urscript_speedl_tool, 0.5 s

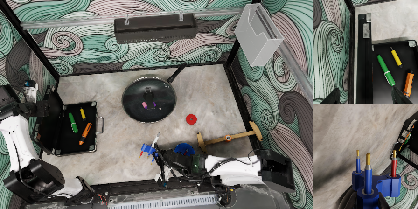R -22 868 251, -65 62 44, -71 -70 -6, 24. L -538 702 423, -18 77 61, 98 17 8, 65. Camera 968, -2 86 52, 100 3 0

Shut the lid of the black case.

speedl(in_tool([0.000, 0.000, 0.000, 0.00, 0.00, 0.00]), a=5) # right
rq_move(255) # right
speedl(in_tool([0.000, -0.002, 0.063, 0.00, 0.00, 0.00]), a=5) # left
rq_move(74) # left
